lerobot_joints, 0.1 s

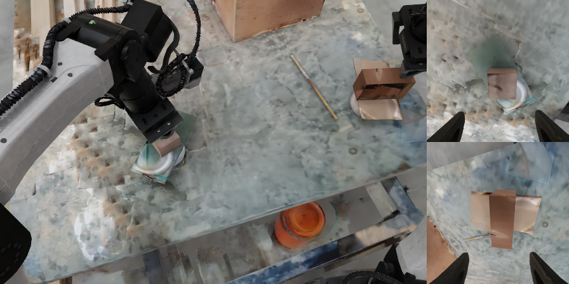R joints -15 112 110 -78 1 81, 395 -407 189, 17 -6 -98, -98 9 -17, 70. L joints -33 112 103 -70 1 29, 349 73 155, 15 -11 -98, -87 -48 -8, 78. Camera 2 1 718, 45 -5 -89, -13 -99 -2
{"right_j1.pos": -15.1, "right_j2.pos": 112.2, "right_j3.pos": 110.1, "right_j4.pos": -77.6, "right_j5.pos": 0.8, "right_j6.pos": 80.5, "right_grip.pos": 74, "left_j1.pos": -32.7, "left_j2.pos": 112.4, "left_j3.pos": 102.7, "left_j4.pos": -69.9, "left_j5.pos": 0.8, "left_j6.pos": 28.6, "left_grip.pos": 83}

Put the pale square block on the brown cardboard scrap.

{"right_j1.pos": -15.2, "right_j2.pos": 111.8, "right_j3.pos": 109.3, "right_j4.pos": -76.5, "right_j5.pos": 0.3, "right_j6.pos": 80.2, "right_grip.pos": 74, "left_j1.pos": -32.7, "left_j2.pos": 112.4, "left_j3.pos": 102.7, "left_j4.pos": -69.9, "left_j5.pos": 0.8, "left_j6.pos": 28.6, "left_grip.pos": 83}
